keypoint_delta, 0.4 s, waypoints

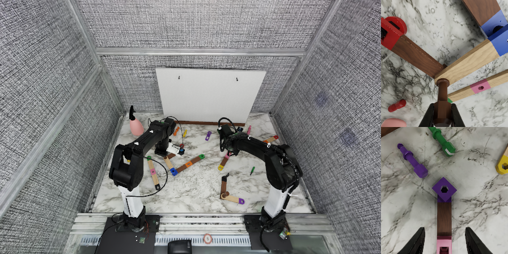R 257 822 521, 29 85 44, 83 0 -55, 50. L -153 796 457, -11 99 3, -21 1 -98, 20. Camera 886, 0 77 64, 100 0 0

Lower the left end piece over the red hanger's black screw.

R500500500496500503504500498 L501505500503500518495500480
